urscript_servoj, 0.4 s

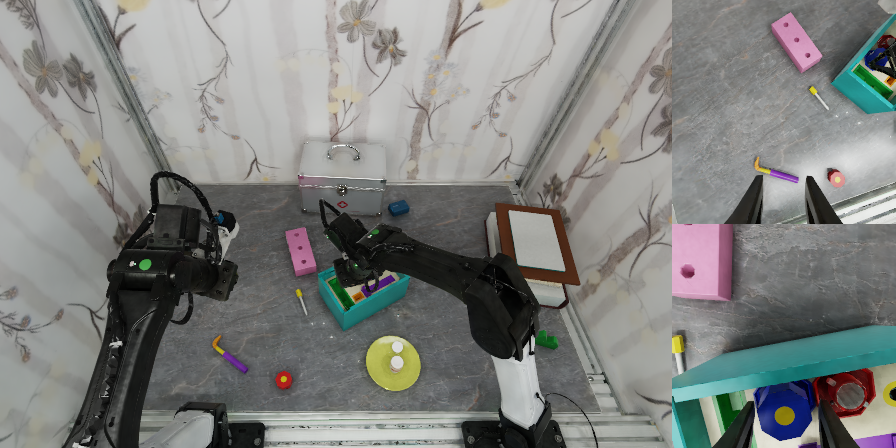R joints 45 119 96 -47 9 25, 349 13 86, 32 11 -94, 32 -95 0, 47. L joints -4 63 74 -71 10 12, 243 267 263, 48 -17 -86, -33 -94 1, 31. Camera -127 59 881, 63 -1 -78, -1 -100 0
servoj([0.7916, 2.0704, 1.6791, -0.8283, 0.1581, 0.4340]) # right
rq_move(131) # right
servoj([-0.0622, 1.0934, 1.2990, -1.2444, 0.1755, 0.2130]) # left
rq_move(174) # left

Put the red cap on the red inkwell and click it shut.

servoj([0.8869, 1.9890, 1.7582, -0.9678, 0.1036, 0.3135]) # right
rq_move(90) # right
rq_move(175) # left
